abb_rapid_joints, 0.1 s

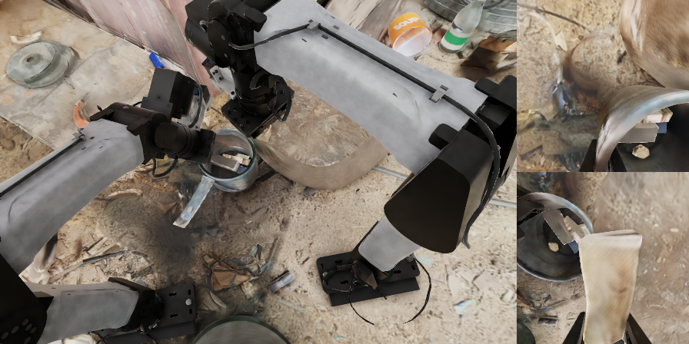R joints 35 97 95 -85 5 2, 267 -65 206, 11 -3 -99, 54 -84 9, 35. L joints -28 88 59 -39 2 -3, 306 62 100, 33 -21 -92, -45 -89 4, 11. Camera -12 -33 643, 40 -2 -92, -18 -98 -5
T_ROB_R: MoveAbsJ [35.0,96.5,95.2,-84.7,5.4,1.7], vmax, fine, tool0;
T_ROB_R: g_MoveTo 35.0;
T_ROB_L: MoveAbsJ [-28.0,87.9,59.4,-38.7,1.6,-2.8], vmax, fine, tool0;
T_ROB_L: g_MoveTo 11.2;

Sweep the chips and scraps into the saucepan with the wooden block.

T_ROB_R: MoveAbsJ [33.5,94.3,93.1,-84.7,5.4,0.9], vmax, fine, tool0;
T_ROB_R: g_MoveTo 27.6;
T_ROB_L: MoveAbsJ [-27.7,86.9,57.8,-35.8,1.4,-3.5], vmax, fine, tool0;
T_ROB_L: g_MoveTo 0.0;
